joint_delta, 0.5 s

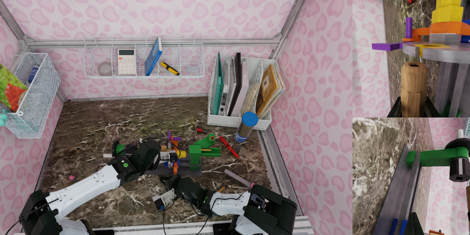R joints 59 80 19 38 7 -77, 208 0 96, 57 72 -39, 39 19 90, 0. L joints -52 86 66 -26 -23 55, 309 23 184, 70 -25 -67, -69 2 -72, 26. Camera -88 -45 979, 57 -3 -82, -5 -100 0

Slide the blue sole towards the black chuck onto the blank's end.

L514528479529513516474
